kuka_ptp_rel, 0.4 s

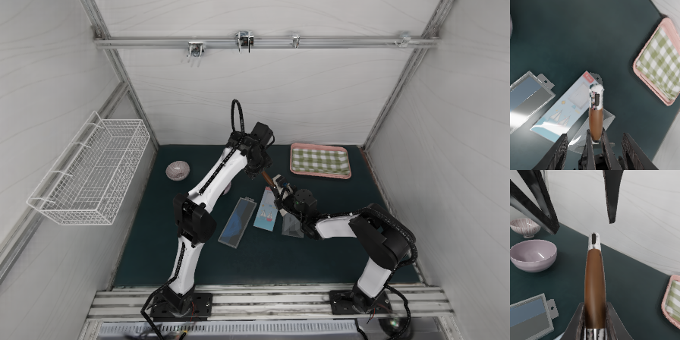R joints 38 101 40 53 3 -10, 393 -24 149, 82 54 -16, 57 -81 17, 18. L joints -33 124 134 -74 -2 -65, 422 29 219, 37 -22 -90, 45 -81 38, 50. Camera -125 60 886, 63 -1 -77, -1 -100 0

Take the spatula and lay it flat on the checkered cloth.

R: PTP_REL {A1 -0.02, A2 0.03, A3 0.15, A4 -0.18, A5 -0.02, A6 0.00}
R: GRIP(0.0)
L: PTP_REL {A1 -0.07, A2 0.15, A3 0.10, A4 -0.17, A5 0.14, A6 -0.06}
L: GRIP(49.5)
